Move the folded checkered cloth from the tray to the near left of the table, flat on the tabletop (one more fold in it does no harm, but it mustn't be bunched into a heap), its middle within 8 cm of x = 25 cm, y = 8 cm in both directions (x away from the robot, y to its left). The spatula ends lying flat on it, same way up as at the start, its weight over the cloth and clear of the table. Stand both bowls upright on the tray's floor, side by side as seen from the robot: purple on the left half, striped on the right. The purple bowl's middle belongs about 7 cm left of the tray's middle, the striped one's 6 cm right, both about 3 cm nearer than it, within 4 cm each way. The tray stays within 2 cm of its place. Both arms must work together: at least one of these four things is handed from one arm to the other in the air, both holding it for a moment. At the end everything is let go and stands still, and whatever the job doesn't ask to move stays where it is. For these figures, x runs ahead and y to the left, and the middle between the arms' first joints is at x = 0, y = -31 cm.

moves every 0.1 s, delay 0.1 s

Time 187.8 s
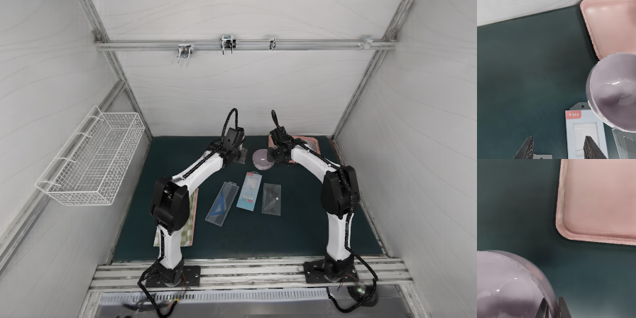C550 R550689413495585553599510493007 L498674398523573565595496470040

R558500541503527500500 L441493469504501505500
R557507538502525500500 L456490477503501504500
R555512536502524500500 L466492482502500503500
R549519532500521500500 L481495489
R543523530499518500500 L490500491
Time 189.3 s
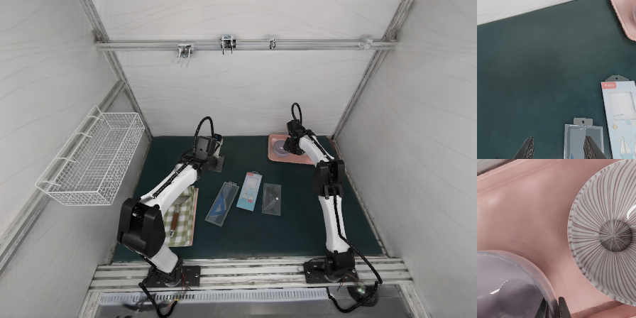C550 R578705437514587547589509456007 L480672388520571567596501470040

R504503503 L497501497
R504503503 L497501497
R504503503 L497501497
R504503503 L497501497
R504503503 L497501497
R503503503 L498501498
R503503503 L498501498
R503503503
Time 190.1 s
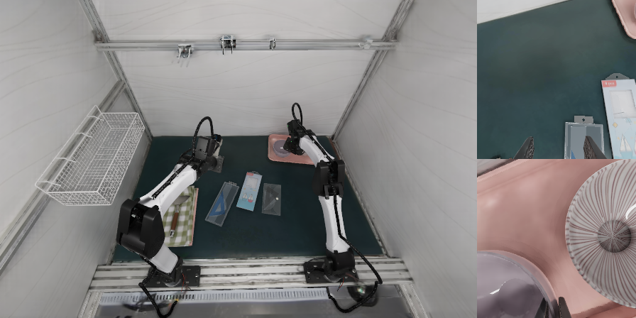C550 R578705437514587546589510455007 L479672388520572567596501470040

R502501502
R502500502
R502500502
R502500502
R502500502
R502500502
R501500502
R501500502
hold
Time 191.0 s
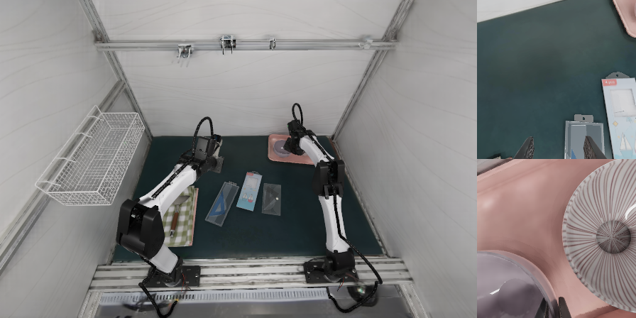C550 R579706437514587546588510454007 L479672387520572567596501470040

hold
hold
R500499501500500500527
R500500501500500500527
R500502499499500500517
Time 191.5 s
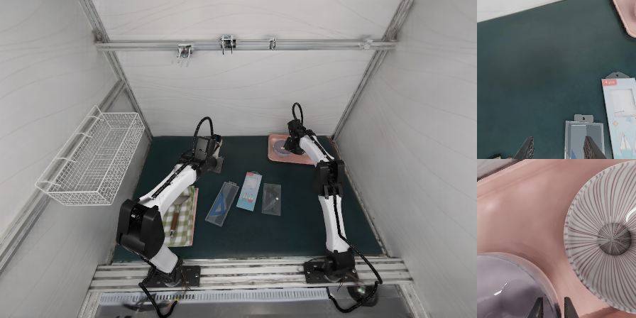C550 R578704438514587548588511454024 L479672387520572567596501470040

R501509494496499499500
R501511492495499499500
R501511492495499499500
R501511492495499499500
R501511492495499499500
R501498492498499498500
R501485492501500497500
R500466493505499496500
R499443494511498495500
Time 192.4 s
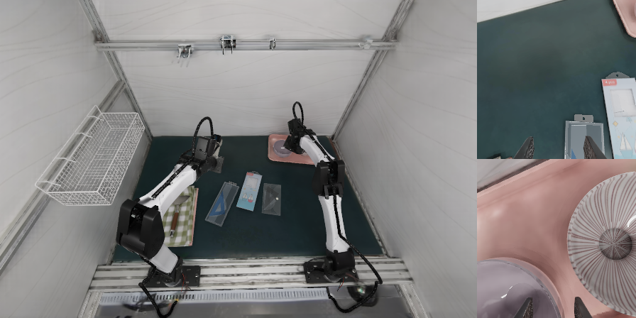C550 R579704438515586548588511453033 L479672387520572567596501470040

R497423492518490494500
R495414487522484493500
R494430467521472489500
R493448452520463487500
R495470439514460486500
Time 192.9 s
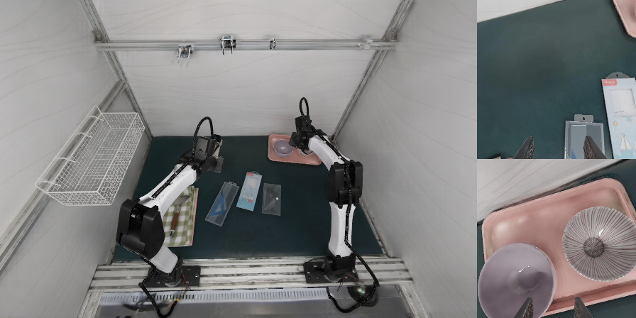C550 R580685429511577563594512469033 L479672387520572567596501470040

R496476440513461487500
R501478454511471491500
R502483462508480494500
R498487480506487497500
R495493489504491498500
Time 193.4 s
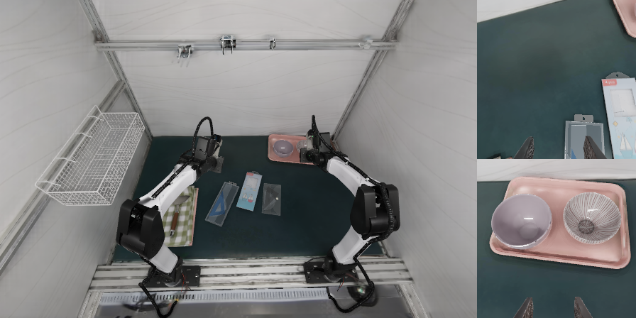C550 R583679406496570571600502504033 L479672387520572567596501470040

R494496495503494499500
R495498495502496499500
R496498495502497500500
R496497495501497500500
R496497494501497500500
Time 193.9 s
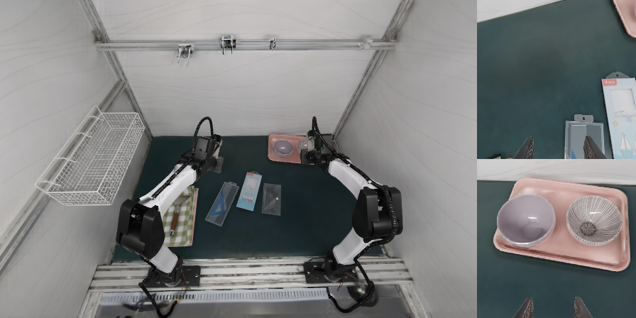C550 R582679406494569572600501507033 L479672387520572567596501470040

R496497494501497500500
R497497494501497500500
R497497494501497500500
R497497494501497500500
R497497494
R497497494
R498497495
R498496497
R499498499
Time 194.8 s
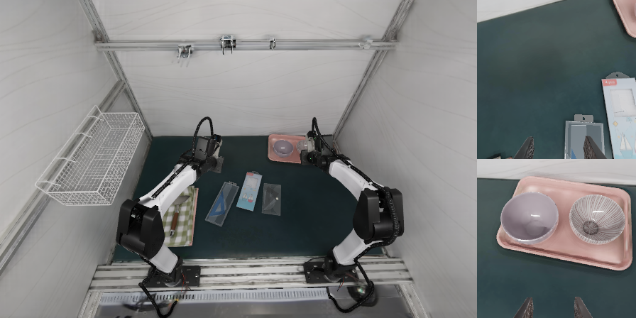C550 R582678405492569572600501509033 L479672387520572567596501470040

hold
hold
hold
hold
hold
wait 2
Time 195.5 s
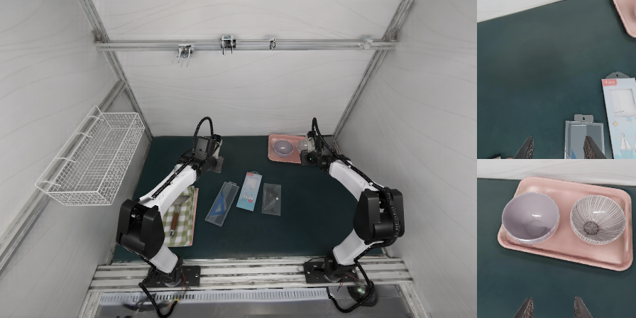C550 R581678405492569572600501510033 L479672387520572567596501470040

hold
hold
hold
hold
hold
hold
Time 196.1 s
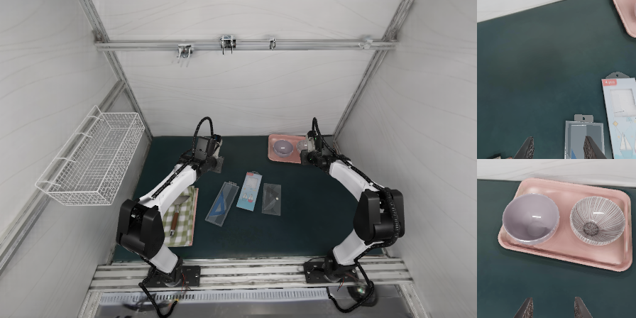C550 R581678405492569572600501510033 L479672387520572567596501470040

done
